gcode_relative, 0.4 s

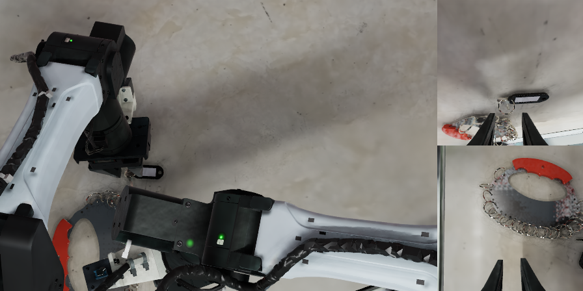R 182 85 85, -1 45 -89, 100 0 0, 20. L 330 95 31, -34 1 -94, -28 -96 9, 30. Camera 142 7 773, 23 -7 -97, -32 -95 -1

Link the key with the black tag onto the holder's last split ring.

T1 G91 G1 X0.3 Y0.4 Z0.2 A0.1 B-0.1 C0.0 S20.6
T2 G91 G1 X-0.3 Y-0.1 Z-0.6 A0.0 B0.0 C0.0 S30.2
